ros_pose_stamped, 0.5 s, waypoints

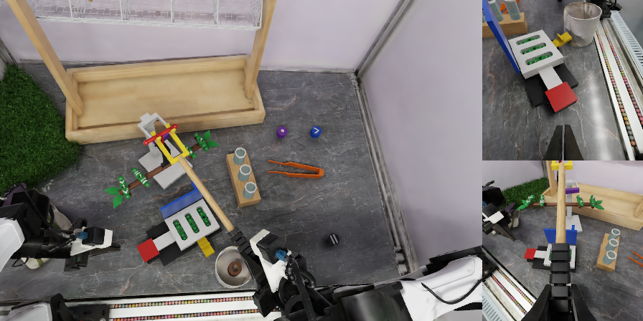R 94 -96 276, 70 52 -48, 58 -82 -5, 20. L 151 190 94, -1 -84 -54, -100 1 -1, 0. Camera 5 -6 865, 42 -13 -90, -6 -99 11
right_pose: {position: {x: 0.0940, y: -0.0960, z: 0.2759}, orientation: {x: -0.824, y: -0.250, z: -0.478, w: 0.173}}
right_gripper: {position: 0.0199}
left_pose: {position: {x: 0.1514, y: 0.1895, z: 0.0936}, orientation: {x: 0.616, y: -0.626, z: 0.338, w: 0.337}}
left_gripper: {position: 0.0000}

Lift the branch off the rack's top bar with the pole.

right_pose: {position: {x: 0.1061, y: -0.1024, z: 0.2406}, orientation: {x: -0.818, y: -0.236, z: -0.502, w: 0.153}}
right_gripper: {position: 0.0000}
left_pose: {position: {x: 0.1513, y: 0.1901, z: 0.0926}, orientation: {x: 0.621, y: -0.623, z: 0.334, w: 0.339}}
